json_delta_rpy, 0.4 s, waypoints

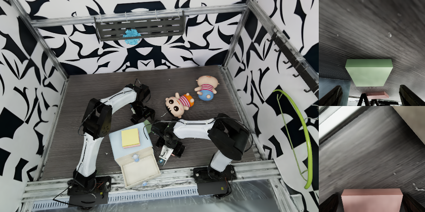R 133 -96 16, -5 6 -100, 53 84 2, 87. L 294 14 33, -34 -26 -91, 59 -80 1, 78. Camera -170 -38 909, 55 -3 -83, -8 -100 -2

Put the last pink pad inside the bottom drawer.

{"right": {"position": {"x": -0.1, "y": -0.1, "z": 0.2}, "grip": 0.67}, "left": {"position": {"x": -0.1, "y": 0.1, "z": -0.2}, "grip": 0.88}}
